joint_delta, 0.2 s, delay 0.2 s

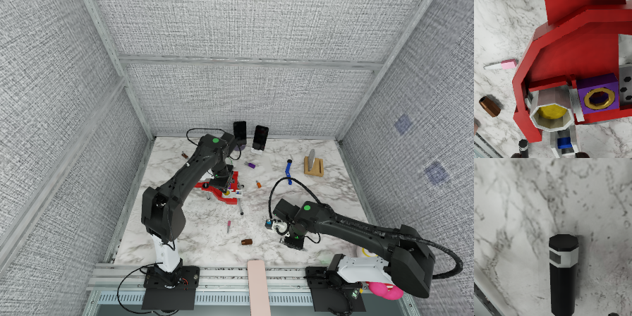R joints 51 77 46 -61 0 -19, 124 -155 66, -2 -2 -100, 93 -36 -1, 48. L joints -28 107 104 -86 11 -100, 291 110 189, -6 -17 -98, 95 -32 -1, 33. Camera -100 82 882, 62 -2 -79, 0 -100 2

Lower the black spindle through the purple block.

R500529442608494500501 L500500500500500500499
